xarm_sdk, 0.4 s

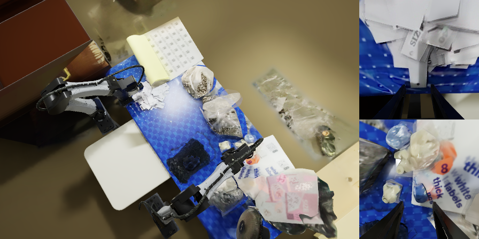R 460 -279 63, 33 -1 -94, -7 -100 -1, 56. L 174 296 22, 9 0 -100, -1 -100 0, 47. Camera 185 -204 1256, 13 20 -97, 83 -56 0
right.set_servo_cartesian([460.5, -278.9, 62.6, -179.2, -19.1, -4.2])
right.set_gripper_position(510)
left.set_servo_cartesian([174.1, 296.4, 22.1, 179.9, -5.1, -0.4])
left.set_gripper_position(429)

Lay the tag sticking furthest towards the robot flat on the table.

right.set_servo_cartesian([460.3, -278.9, 62.4, -179.2, -19.1, -4.2])
right.set_gripper_position(508)
left.set_servo_cartesian([182.5, 295.4, 11.1, 179.9, -5.8, 0.1])
left.set_gripper_position(416)
